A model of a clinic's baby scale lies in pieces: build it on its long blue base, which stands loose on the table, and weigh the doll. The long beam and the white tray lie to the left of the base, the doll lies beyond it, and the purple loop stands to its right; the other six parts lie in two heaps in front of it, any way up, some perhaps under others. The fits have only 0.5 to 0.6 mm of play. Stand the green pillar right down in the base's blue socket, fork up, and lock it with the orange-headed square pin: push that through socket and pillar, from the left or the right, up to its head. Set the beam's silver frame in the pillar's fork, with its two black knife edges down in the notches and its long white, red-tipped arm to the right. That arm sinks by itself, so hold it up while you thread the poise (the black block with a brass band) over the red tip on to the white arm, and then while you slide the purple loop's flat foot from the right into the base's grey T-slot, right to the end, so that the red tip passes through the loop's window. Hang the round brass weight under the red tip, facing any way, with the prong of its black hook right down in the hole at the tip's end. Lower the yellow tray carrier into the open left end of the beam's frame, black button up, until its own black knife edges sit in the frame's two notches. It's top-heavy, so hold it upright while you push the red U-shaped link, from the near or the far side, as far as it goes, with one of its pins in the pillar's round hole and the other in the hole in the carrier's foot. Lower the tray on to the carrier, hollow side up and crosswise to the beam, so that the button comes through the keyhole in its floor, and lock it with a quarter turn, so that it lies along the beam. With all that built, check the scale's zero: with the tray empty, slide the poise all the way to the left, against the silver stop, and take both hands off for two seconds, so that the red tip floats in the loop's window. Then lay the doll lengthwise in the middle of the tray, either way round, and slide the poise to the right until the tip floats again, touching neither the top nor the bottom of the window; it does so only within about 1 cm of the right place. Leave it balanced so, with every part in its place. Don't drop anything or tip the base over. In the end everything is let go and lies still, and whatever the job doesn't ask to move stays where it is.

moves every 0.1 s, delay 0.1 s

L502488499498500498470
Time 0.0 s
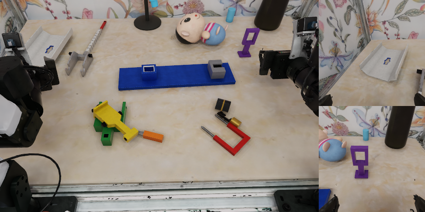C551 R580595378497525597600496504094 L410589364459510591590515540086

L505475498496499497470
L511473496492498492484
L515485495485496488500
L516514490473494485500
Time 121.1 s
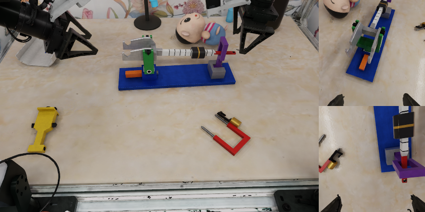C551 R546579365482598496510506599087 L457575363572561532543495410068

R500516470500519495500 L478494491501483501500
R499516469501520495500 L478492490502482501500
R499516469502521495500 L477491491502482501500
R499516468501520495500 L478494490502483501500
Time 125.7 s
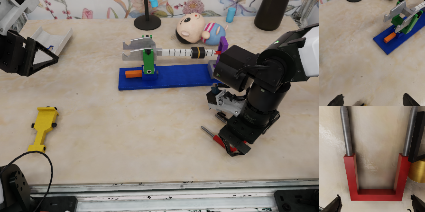C551 R545617318498600498573503568087 L437571348542565563584498445068

R498509502
R498507502
R498504502
R498501502
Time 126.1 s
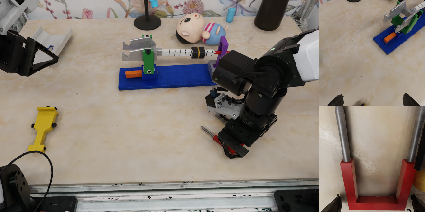C551 R545619318498600499573503568087 L437571348542565563584498445068

R498500501
hold
hold
R500500500500500501465
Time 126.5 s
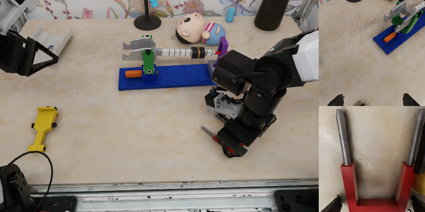C551 R545619319497600499574503567087 L437571348542565563584498445068

R500500500499500500465
R500500500499500500481
R500500500499500500487
R500500500499500500487
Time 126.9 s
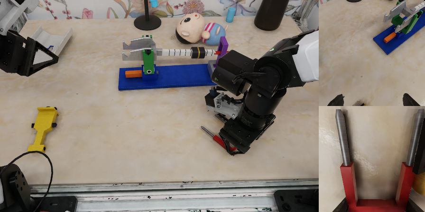C551 R545619319497600499574503567066 L437571348542565563584498445068

R500500500499500500487
hold
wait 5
R496499497
R491499493
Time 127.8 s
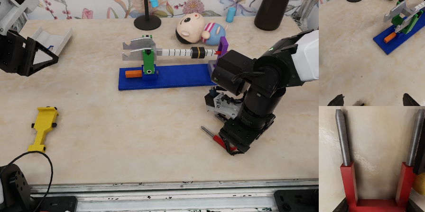C551 R545619319498600499574502567066 L437571348542565563584498445068

R490488495500502501490
R490478497500504501490
R484475505500512501490
R476477510501518502490
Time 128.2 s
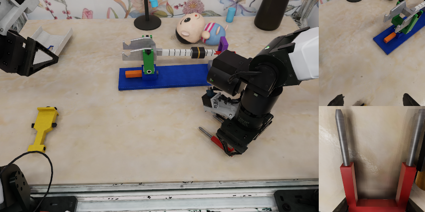C551 R542616319498600499575502566066 L437571348542565563584498445068

R469484511501523501490
R468491511500527500490
R467493512500530500490
R466493514501532501490
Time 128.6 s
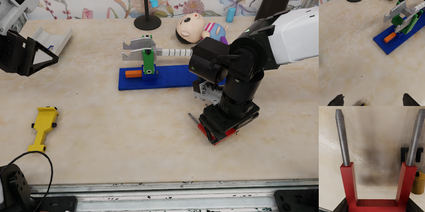C551 R531613323498600499588502548066 L437571348542565563584498445068

R465494514501532501490
R465495514501532501490
R465496513501532501490
R466497513501532501490
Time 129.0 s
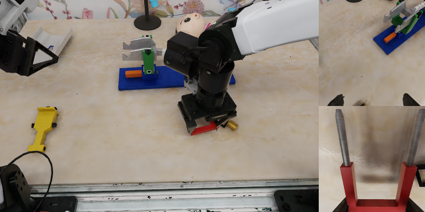C551 R520613328498600501598502521066 L437571348542565563584498445068

R476496508501524501490
R480498507501521501490
R484500505501519501490
R482501506501518501490
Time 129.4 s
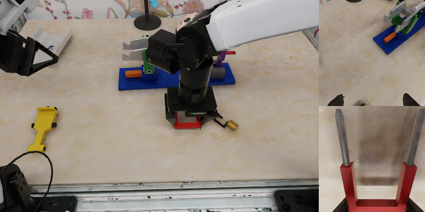C551 R513614331498600501600502499066 L437571348542565563584498445068

R485500504501513501490
R489501503501509501490
R493502502501506501490
R494504502502504501490
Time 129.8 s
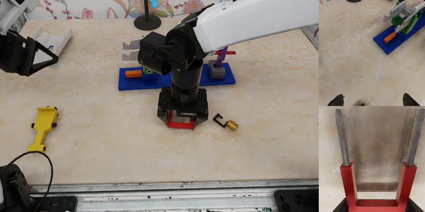C551 R511616332499600501599501489066 L437571348542565563584498445068

R493505503502503502490
R493505503502503502490
R494506502502503502490
R495506501501502501490
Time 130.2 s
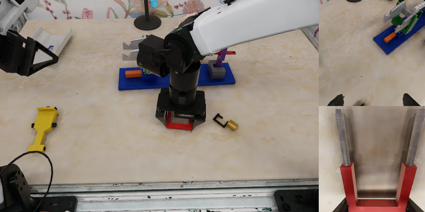C551 R509618333498600501599502487066 L437571348542565563584498445068

R496503500
R497502499
R497499499
R497499499
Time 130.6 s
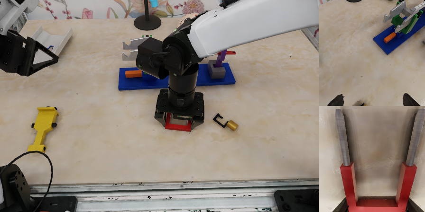C551 R509619333498600501599502486066 L437571348542565563584498445068

R497499499
R497499499
R498499499
hold
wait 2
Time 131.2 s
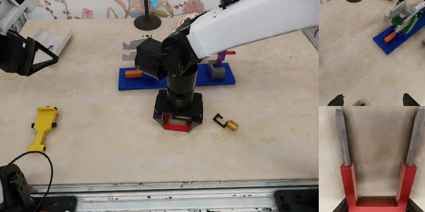C551 R508619333498600502599502486066 L437571348542565563584498445068

hold
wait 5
R501498500501500500514
R501498500501500500513
R501498500501500500510
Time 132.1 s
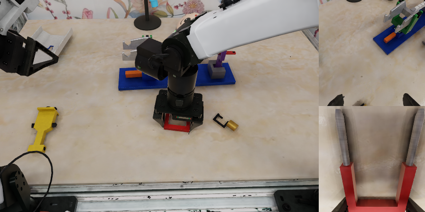C551 R509620332498600502599502486078 L437571348542565563584498445068

R499497502
R499497502
R499498502
R499498502
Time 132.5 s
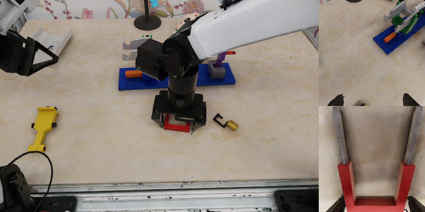C551 R509619332498600502599502486078 L437571348542565563584498445068

hold
hold
hold
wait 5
R500484500500500501512 L498505500493497502495
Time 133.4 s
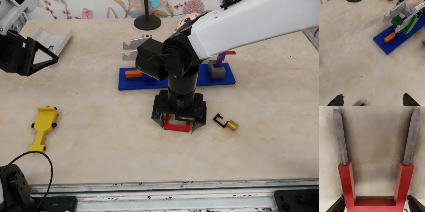C551 R509619333498600503599502486078 L437571348542565563584498445068

R500469500500500500512 L495510499487494504495
R501471500500500500507 L495510499488494504500
R505467499 L493515497484492505500
R511468496497499496500 L491518495481489506500
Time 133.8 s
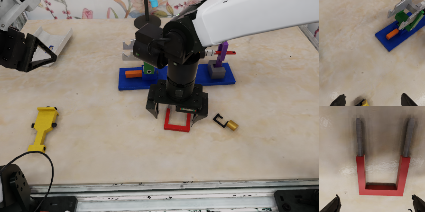C551 R507610334494600505599507486089 L435572349538572558586496449064

R512475495496498495500 L492516496483491505500
R517477496495493495500 L490518495481489506500
R524482495493488493500 L488520493479488507500
R530486495491482491500 L488521494476486509500
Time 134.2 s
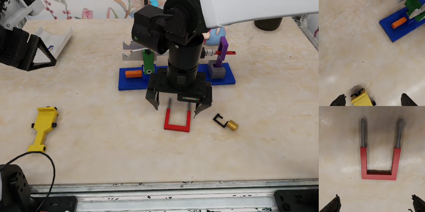C551 R509602333497600504599504490089 L433576350530582548590491458064

R532488497490478491500 L487522493474486509500
R534492496488475491500 L486523491473485510500
R535494496488474491500 L485522490473485510500
R534495495488473492500 L485523488473485510500
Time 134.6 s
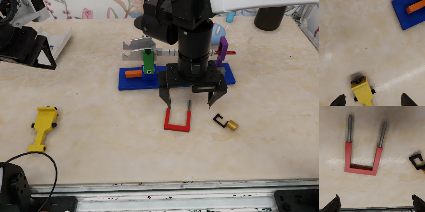C551 R516598334504600497599496510089 L430582350520593529595489471064

R534496495487472492500 L485522487473485510500
R534497496487472492500 L486522486472485511500
R534497497488472491500 L486521486472485511500
R534499497488472491500 L487522485472486511500
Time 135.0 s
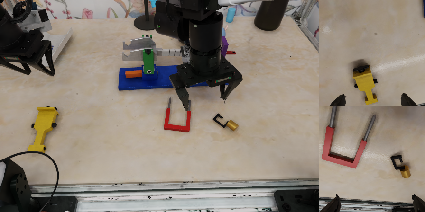C551 R525597334512599490594492534089 L426589350511599507599490487064

R534500496487472491500 L486523484472486511500
R533503496488475491500 L488526482476489510500
R530505495488479492500 L491526480480491508500
R527507493489482492500 L493524480485494507500
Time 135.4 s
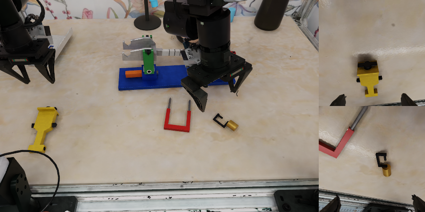C551 R532597335520597488583489555089 L423597350506599488600494500064

R524507492490486493500 L495521480487495506500
R521509491491490494500 L496517482489497505500
R518511492492493495500 L497513485491498504500
R516511492494495496500 L497509488493499504500
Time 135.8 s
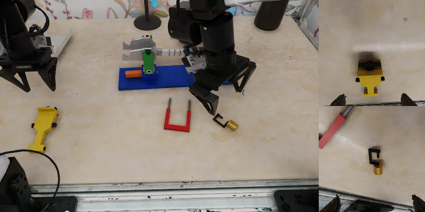C551 R536599334526596486576489564090 L422600348505598483600496504064

R513511494495497498500 L498508487494500503500
R511511495496497498500 L498508487494500503500
R510511496496498499500 L498507487493500503500
R509510496496498499500 L498505489494500503500
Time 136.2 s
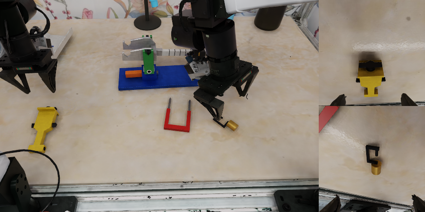C551 R538601333528595486574489566090 L422601347503598481600497505064

R508508496496499499500 L499503492496500502500
R507505497497499499500 L500501493497501501500
R506503497497499499500 L501500495
R507503496497499499500 L501499497
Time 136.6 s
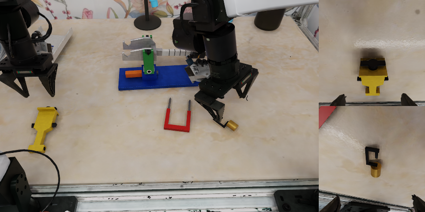C551 R538602333528595486574489567090 L421602345502598478600500505064

R507503496496499499500
R507503495496499499500
R506503496496500499500
R504502496497500499500
